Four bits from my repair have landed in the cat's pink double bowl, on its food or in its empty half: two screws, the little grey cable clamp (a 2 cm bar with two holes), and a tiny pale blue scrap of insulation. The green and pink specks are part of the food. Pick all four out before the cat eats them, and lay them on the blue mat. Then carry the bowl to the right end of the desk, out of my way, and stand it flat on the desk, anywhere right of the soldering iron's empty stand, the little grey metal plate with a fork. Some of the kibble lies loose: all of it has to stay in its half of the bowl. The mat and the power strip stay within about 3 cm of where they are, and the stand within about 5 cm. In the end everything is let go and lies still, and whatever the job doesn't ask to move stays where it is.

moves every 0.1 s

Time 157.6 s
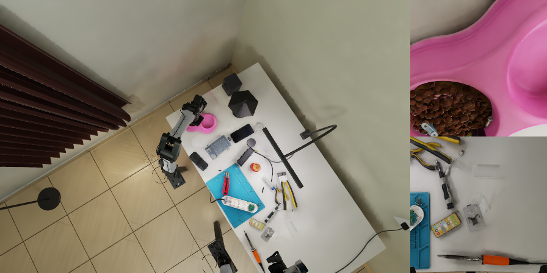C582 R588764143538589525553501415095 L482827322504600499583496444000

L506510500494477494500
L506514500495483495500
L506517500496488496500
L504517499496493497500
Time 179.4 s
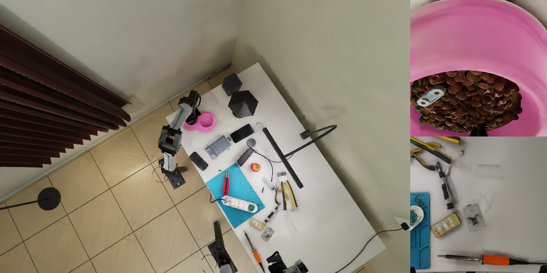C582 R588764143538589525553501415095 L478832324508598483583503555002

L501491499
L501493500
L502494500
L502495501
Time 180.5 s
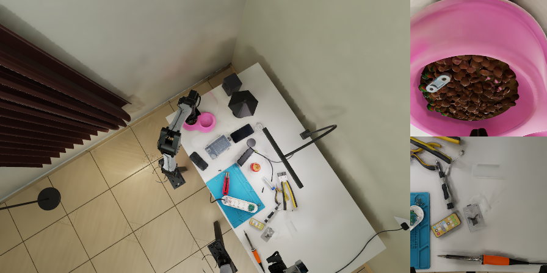C582 R588764143538589525553501415095 L478828324507599486584502555002

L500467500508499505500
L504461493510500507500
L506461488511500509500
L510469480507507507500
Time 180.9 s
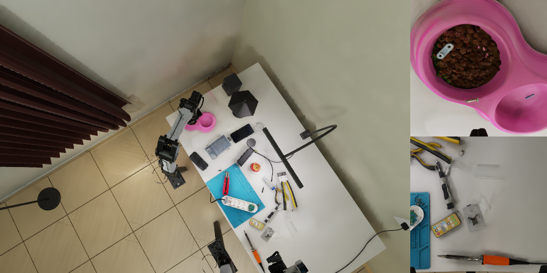C582 R588764143538589525553501415095 L480815322503600497586499552002

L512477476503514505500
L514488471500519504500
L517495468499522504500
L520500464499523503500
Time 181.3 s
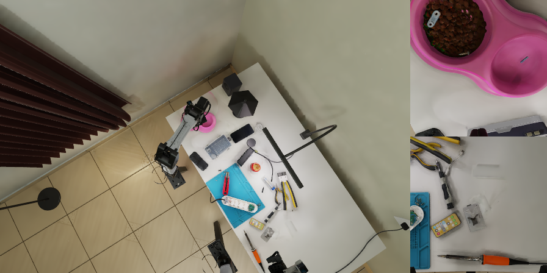C582 R588764143538589525553501415095 L487809314500600501594499535002

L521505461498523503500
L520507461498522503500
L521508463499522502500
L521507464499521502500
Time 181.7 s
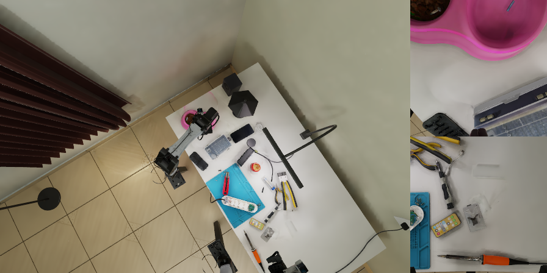C582 R588764143538589525553501415095 L495809301499600500599501511002

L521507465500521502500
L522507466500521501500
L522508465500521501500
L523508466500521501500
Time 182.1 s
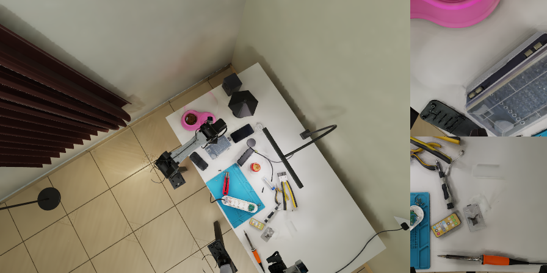C582 R588764143538589525553501415095 L503809289499600499599501487002

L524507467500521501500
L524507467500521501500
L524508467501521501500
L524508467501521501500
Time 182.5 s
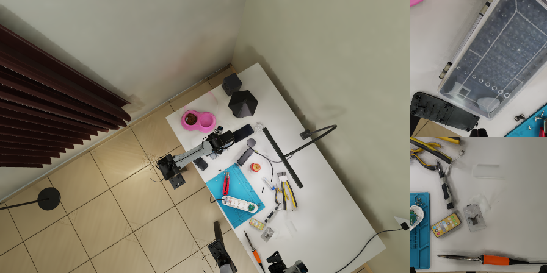C582 R588764143538589525553501415095 L511809277499600500593501464002

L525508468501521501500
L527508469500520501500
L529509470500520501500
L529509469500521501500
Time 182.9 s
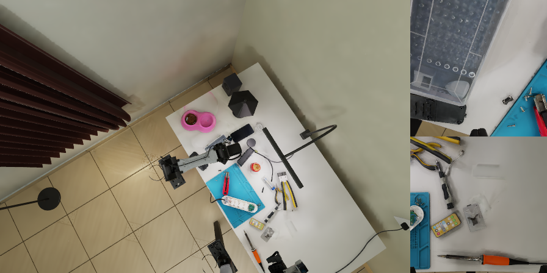C582 R588764143538589525553501415095 L518809265499600500583501444002

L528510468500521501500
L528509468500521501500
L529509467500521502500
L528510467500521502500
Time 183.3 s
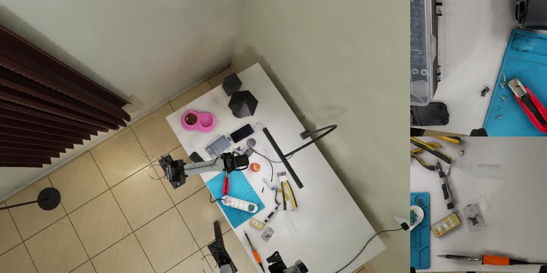C582 R588764143538589525553501415095 L527809254501600501568500427002

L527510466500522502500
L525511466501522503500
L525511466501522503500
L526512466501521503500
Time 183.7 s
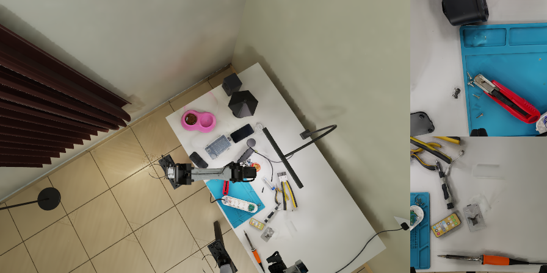C582 R588764143538589525553501415095 L536809242502600501549500413002

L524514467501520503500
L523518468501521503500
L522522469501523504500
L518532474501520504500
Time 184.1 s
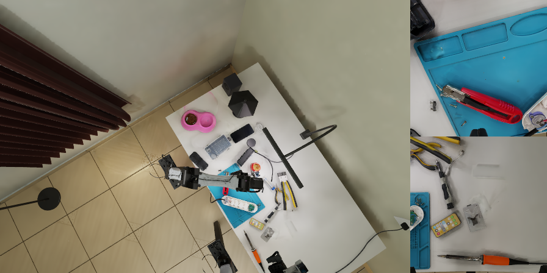C582 R588764143538589525553501415095 L544811231501600501529500404002

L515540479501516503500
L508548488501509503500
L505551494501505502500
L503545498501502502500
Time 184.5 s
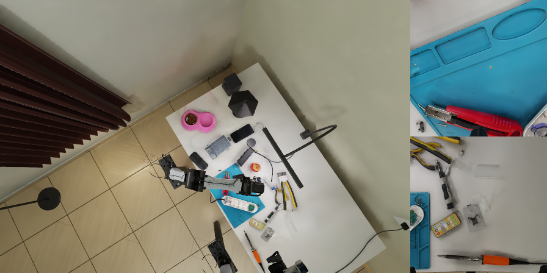C582 R588764143538589525553501415095 L545821227499600501520501402002

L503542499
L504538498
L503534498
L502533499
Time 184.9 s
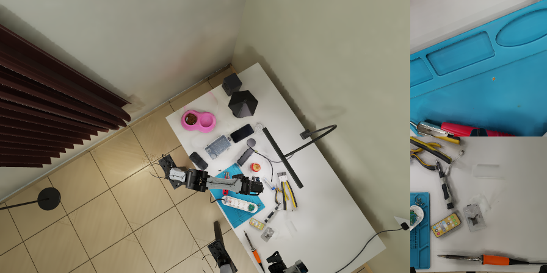C582 R588764143538589525553501415095 L545827227500600501519501402002

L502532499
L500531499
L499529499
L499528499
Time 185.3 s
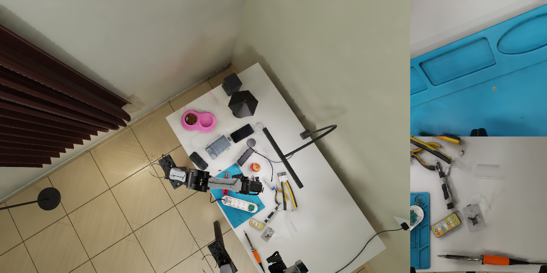C582 R588764143538589525553501415095 L546830227500600501519501402002

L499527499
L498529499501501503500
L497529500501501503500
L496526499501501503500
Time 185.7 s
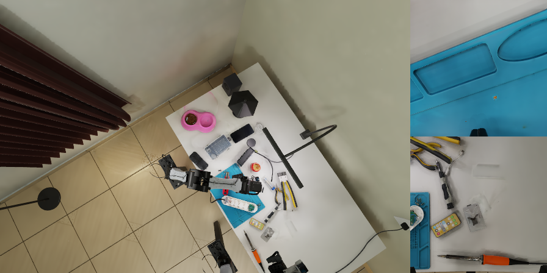C582 R588764143538589525553501415095 L546833227501600501519500402002

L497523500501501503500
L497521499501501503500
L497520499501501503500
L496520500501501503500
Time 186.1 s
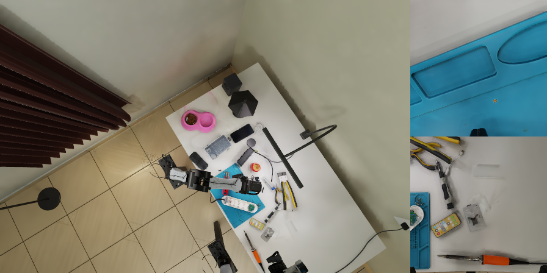C582 R588764143538589525553501415095 L546834227501600501519500402002

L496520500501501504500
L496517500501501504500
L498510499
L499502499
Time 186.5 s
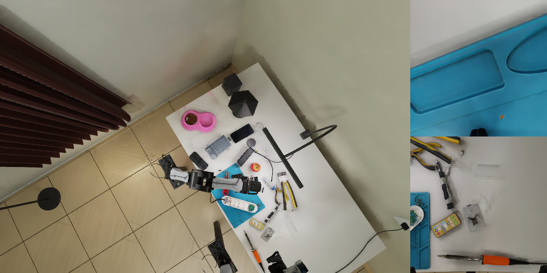C582 R588764143538589525553501415095 L545839227497600502518502402002

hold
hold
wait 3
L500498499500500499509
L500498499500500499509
